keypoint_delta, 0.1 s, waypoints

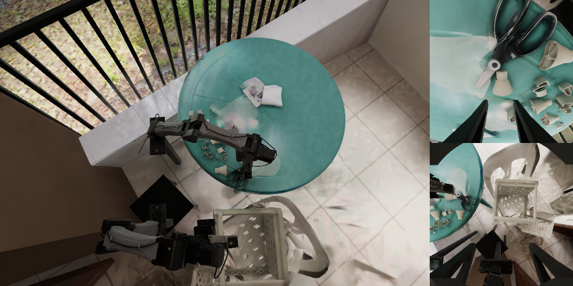R 3 866 -102, 44 90 6, 10 2 -99, 92. L 149 1097 248, 1 100 7, -100 1 -3, 44. Camera 1180, 0 96 28, 100 0 0

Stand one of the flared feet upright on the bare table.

R500500500 L498511497498499508498501498
